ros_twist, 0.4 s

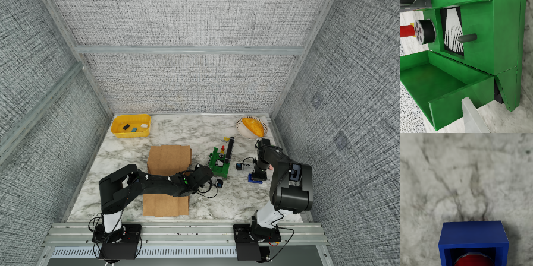R 257 -351 36, 1 -1 -100, 98 -19 1, 27. L 282 -83 74, 74 -33 -59, -54 24 -81, 0. Camera -125 -52 873, 63 -1 -78, 0 -100 0

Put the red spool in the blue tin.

right_twist: {linear: {x: 0.006, y: 0.025, z: 0.003}, angular: {x: 0.01, y: 0.02, z: -0.04}}
right_gripper: {position: 0.017}
left_twist: {linear: {x: 0.000, y: 0.000, z: 0.000}, angular: {x: 0.00, y: 0.00, z: 0.00}}
left_gripper: {position: 0.000}
